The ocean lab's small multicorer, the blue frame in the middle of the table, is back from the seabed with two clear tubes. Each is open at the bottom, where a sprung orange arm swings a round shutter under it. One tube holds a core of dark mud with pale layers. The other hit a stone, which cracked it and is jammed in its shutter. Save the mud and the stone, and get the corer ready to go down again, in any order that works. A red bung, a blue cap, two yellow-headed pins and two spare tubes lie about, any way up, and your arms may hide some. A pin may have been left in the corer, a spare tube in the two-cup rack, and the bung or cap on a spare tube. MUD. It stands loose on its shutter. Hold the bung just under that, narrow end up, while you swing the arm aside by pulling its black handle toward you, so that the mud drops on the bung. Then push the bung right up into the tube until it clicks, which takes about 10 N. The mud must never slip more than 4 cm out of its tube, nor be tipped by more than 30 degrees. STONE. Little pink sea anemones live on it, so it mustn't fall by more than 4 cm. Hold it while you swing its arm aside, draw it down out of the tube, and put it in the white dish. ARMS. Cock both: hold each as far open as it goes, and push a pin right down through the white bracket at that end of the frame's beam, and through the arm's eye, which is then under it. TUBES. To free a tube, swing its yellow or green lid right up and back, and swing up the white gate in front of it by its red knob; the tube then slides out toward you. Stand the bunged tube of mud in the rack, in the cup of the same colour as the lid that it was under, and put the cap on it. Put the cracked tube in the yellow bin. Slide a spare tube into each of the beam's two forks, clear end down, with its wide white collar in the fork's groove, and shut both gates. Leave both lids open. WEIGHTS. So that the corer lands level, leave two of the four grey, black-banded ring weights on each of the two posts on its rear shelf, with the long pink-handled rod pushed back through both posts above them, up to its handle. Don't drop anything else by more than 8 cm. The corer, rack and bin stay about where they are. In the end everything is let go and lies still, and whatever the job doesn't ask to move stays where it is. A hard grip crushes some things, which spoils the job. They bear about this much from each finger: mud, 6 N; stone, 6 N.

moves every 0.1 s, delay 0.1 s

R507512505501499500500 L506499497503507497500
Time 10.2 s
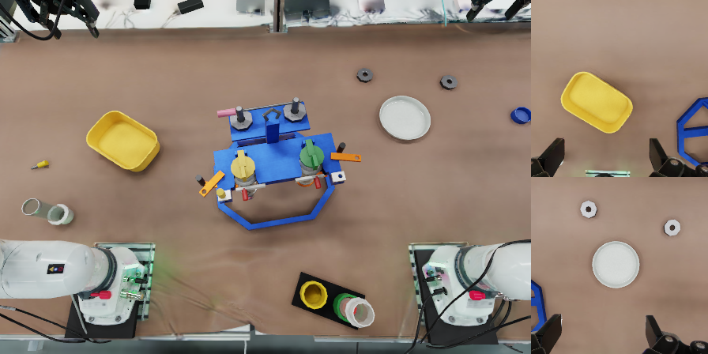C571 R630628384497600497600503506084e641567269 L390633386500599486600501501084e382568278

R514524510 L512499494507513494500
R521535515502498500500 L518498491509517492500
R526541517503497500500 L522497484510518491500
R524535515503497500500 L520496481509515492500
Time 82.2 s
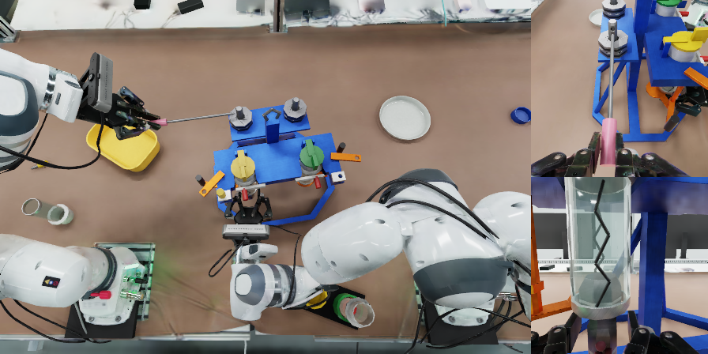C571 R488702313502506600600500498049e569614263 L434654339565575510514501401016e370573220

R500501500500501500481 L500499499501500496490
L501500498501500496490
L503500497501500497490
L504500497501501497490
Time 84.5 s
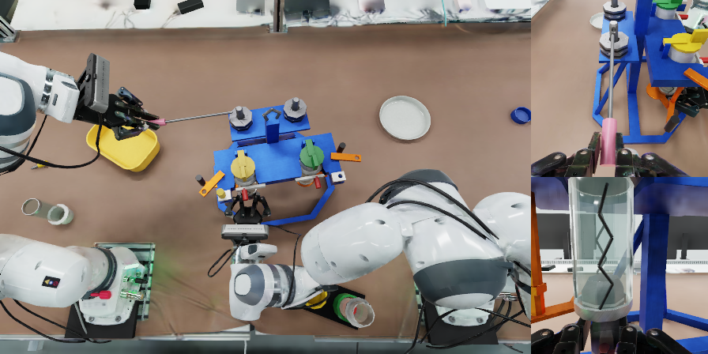C571 R488702313502505600600500498030e568614263 L434654339567573510514500401016e369573220

R502502500 L503499499
R502502500 L502499499
R502502500 L502499499
R502502500 L502499499
R502502500 L502499499
R502502500 L502499499
R501502499 L502499499
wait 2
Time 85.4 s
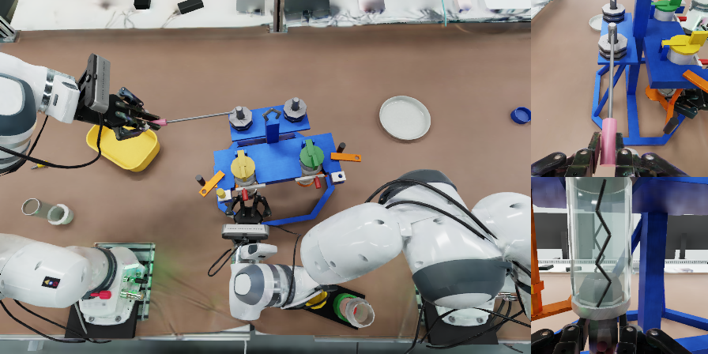C571 R488703313503505600600500497030e568614263 L434654339568573509513500401016e369573220

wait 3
L502500501501499501490
L505500501500499502490
L508500501
L510500501499499503490
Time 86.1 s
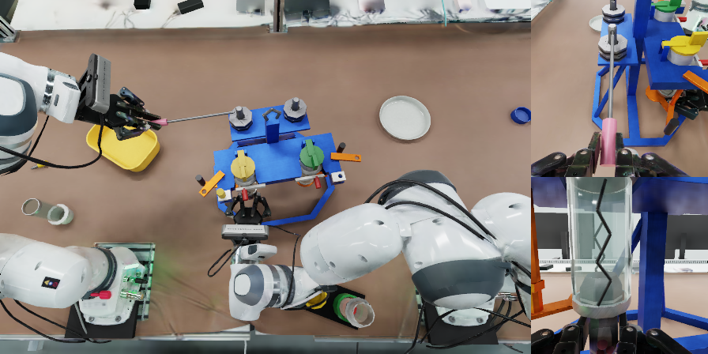C571 R488703313503505600600500497030e568615263 L435654339568573510513501401016e369573220

L508500502499499503490
L509500503498499503490
L512500502498499502490
L514500503498499502490
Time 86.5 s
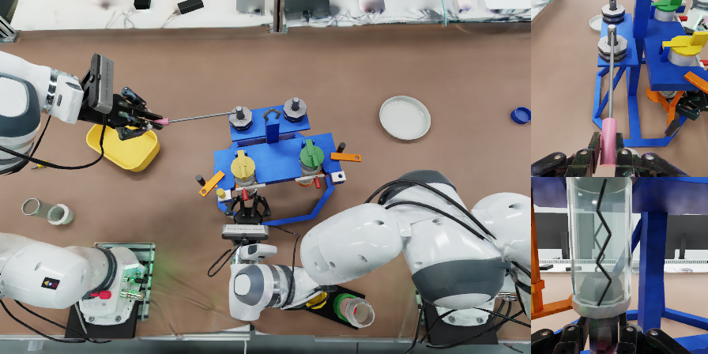C571 R488703313503505600600500497030e568615263 L437654339568573511513502401016e369573220

L513501502498499502490
L510501502498500502490
L508502502497500502490
L506502502497500502490
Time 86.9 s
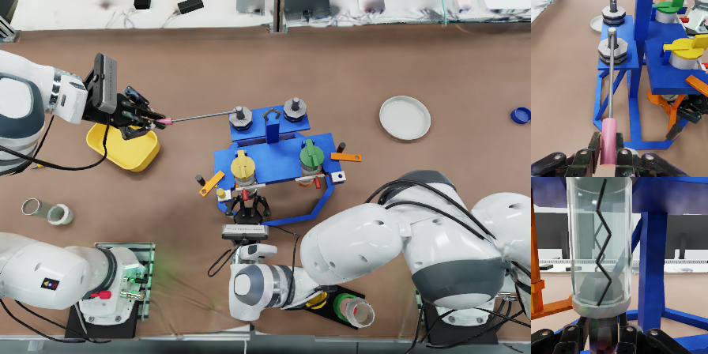C571 R488703313503505600600500497030e568615263 L438654340567573511514502401016e369573220

L506502502497500502490
L506502502497500502490
L506502502497500502490
L506502502497500502490
L506502502497500502490
L504502502
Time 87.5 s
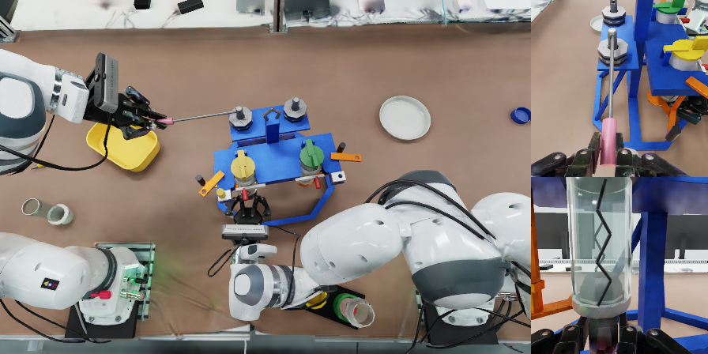C571 R488703313503505600600500497030e568615263 L439653339567574511514501401016e369573220

L502503502
L500503501
L499503501
L499502501
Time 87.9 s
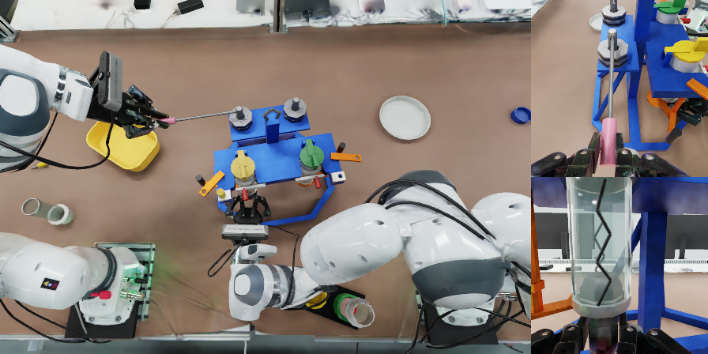C571 R488703313503505600600500497030e568615263 L440654340566574510514501401016e370572222

L498502501
L498502500
L498502500
L498502501
L498502500
L498502501
L498502501
L510502502
L521501504
L531502506
L536502508
L538502509
